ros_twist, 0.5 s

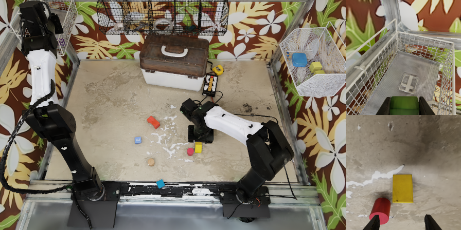R 211 -124 67, -2 -1 -100, -5 -100 1, 52. L 570 482 412, 87 42 -26, 39 -91 -15, 28. Camera -134 -34 925, 48 3 -87, 2 -100 -2

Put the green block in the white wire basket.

right_twist: {linear: {x: -0.001, y: -0.001, z: 0.000}, angular: {x: -0.01, y: 0.01, z: 0.00}}
right_gripper: {position: 0.053}
left_twist: {linear: {x: 0.067, y: 0.047, z: -0.060}, angular: {x: 0.01, y: 0.03, z: 0.07}}
left_gripper: {position: 0.000}
